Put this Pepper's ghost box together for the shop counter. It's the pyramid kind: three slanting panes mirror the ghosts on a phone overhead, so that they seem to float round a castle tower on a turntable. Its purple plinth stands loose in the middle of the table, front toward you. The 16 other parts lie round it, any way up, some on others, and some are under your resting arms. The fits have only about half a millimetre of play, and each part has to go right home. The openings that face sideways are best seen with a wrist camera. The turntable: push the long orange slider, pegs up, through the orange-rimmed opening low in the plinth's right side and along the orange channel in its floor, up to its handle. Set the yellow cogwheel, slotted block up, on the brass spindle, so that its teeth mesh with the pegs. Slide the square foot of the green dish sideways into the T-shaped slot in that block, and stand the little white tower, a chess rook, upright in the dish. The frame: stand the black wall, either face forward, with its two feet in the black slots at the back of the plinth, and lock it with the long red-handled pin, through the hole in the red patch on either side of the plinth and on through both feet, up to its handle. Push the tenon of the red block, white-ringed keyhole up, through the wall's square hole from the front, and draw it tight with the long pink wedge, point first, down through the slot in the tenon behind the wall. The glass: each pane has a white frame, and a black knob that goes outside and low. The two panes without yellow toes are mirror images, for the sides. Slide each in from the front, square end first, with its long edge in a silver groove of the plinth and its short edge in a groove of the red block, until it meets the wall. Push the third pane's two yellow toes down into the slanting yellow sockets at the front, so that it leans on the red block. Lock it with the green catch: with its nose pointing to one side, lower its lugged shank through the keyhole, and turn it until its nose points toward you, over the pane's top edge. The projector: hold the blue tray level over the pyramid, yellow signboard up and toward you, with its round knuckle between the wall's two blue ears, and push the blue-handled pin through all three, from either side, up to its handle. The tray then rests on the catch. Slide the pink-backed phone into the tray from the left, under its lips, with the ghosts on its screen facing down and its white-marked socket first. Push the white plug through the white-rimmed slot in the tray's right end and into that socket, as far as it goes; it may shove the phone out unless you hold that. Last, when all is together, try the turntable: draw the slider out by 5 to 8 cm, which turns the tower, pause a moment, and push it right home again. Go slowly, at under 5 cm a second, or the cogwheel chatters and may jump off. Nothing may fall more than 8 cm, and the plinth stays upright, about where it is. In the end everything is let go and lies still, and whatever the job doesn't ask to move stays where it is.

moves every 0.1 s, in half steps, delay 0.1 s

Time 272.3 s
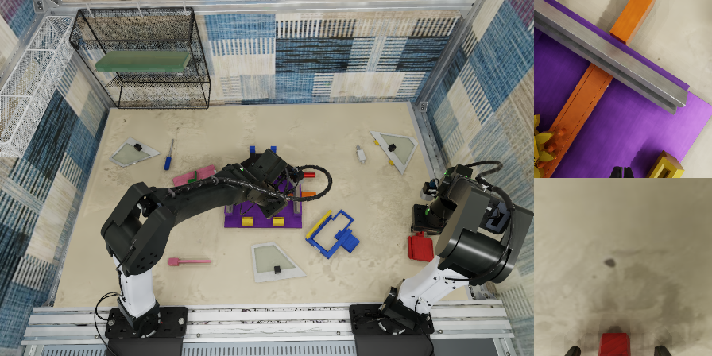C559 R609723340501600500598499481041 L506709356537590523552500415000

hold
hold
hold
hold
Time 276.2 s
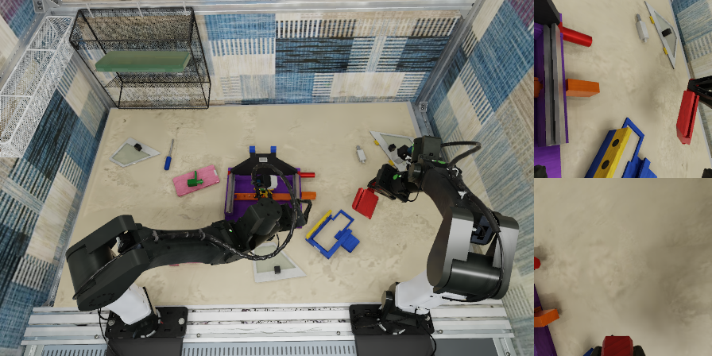C559 R571703367461584539581551470016 L516692347561546565569429485085

R425432532523500538490 L503422492500484452500
R422428528523500540490 L499422492498482450500
R428430524521498538490 L497428492500484454500
R424426518519496540490 L497426490498486452500
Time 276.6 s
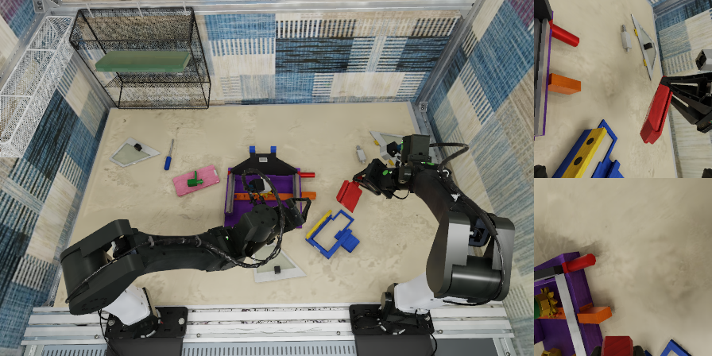C559 R560698370448574543570565473016 L516688345563537568556418493085

R423422514519492542490 L495426488498486450500
R429424510517492537490 L495430490498486454500
R426422502517490539490 L493428487496488452500
R424418496515488539490 L491426487496488448500
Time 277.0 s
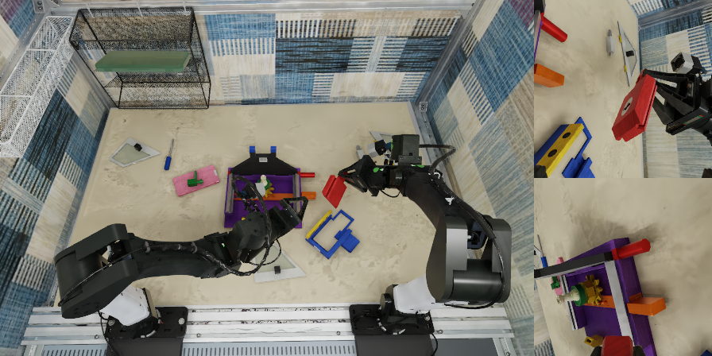C559 R548693370435563542559577475016 L516685342565530570542409500085

R432422495515488537490 L489430487496488452500
R431418491513484537490 L489430485496488450500
R429416484511482539490 L487428485494490447500
R437422483509482535490 L487432487496490454500
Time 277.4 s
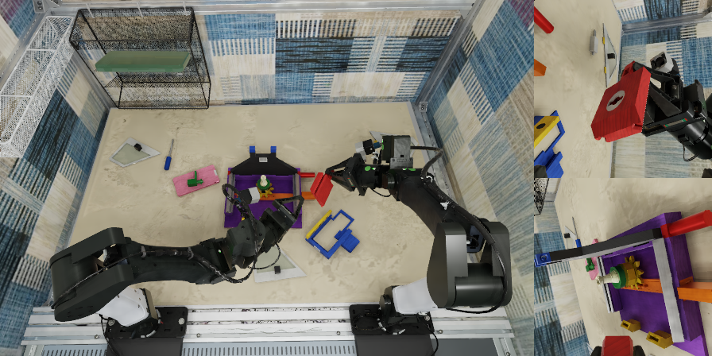C559 R539688369425553539548585477016 L514681340566523572527404505085

R438420473509480535490 L485430487494492451500
R444422472507480535490 L485432487494492451500
R446424468507480533490 L483436485494494453500
R462434479510484525490 L487444489497494464500
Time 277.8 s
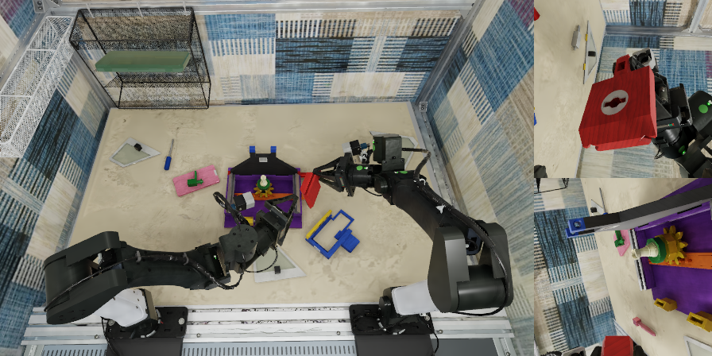C559 R528681364413540530535591477016 L512677338566514574508401512085

R472438480510486521490 L489446491499496466500
R475442482513488519490 L489448491500496470500
R476444478511486517490 L489452491500496472500
R477448480513488515490 L491452489500498474500
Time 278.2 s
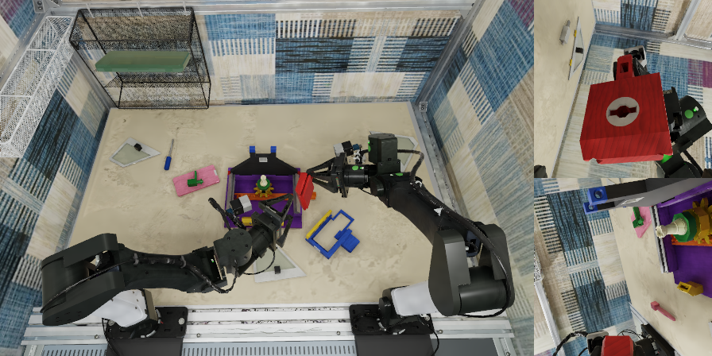C559 R523678361409533524528593476016 L511675337566510575497401516085

R483450483513488515490 L491452491500498474500
R485450485513490513490 L491456491500498476500
R485452485513490513490 L493458491502498478500
R485452485513490513490 L493458491502498478500
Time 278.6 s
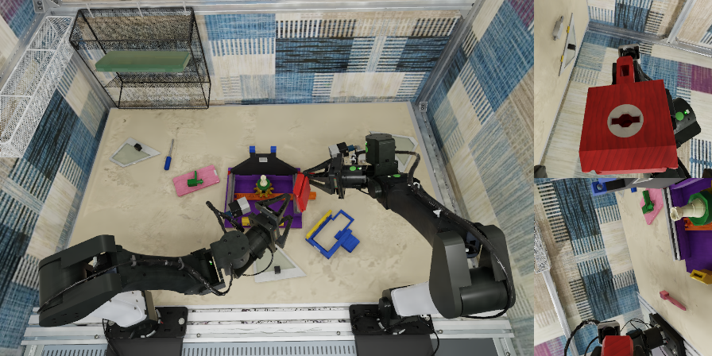C559 R521676359406530519525594475016 L510673336565507575490402518085

R485454485515490511490 L493460491502498480500
R491458489515492509490 L492462493503498482500
R494462494515494507490 L494462494503500484500
R498464496515496507490 L494464496505500486500
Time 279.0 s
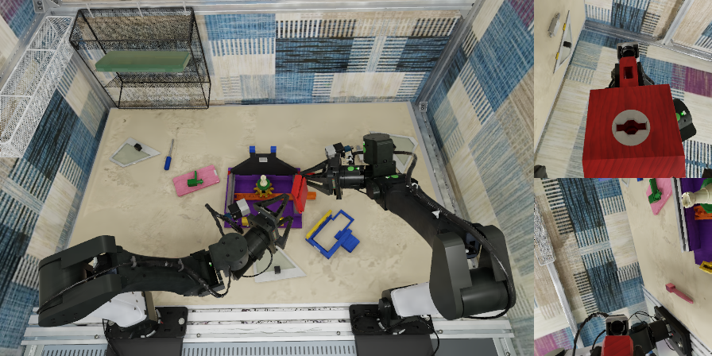C559 R519674357405527516523594475016 L510673335565505576486403519085

R498464496517498507490 L496464496505500488500
R498464498518498505490 L496464496505500488500
R498466498518498505490 L496470496505500490500
R498468500516498505490 L498480498502500494500
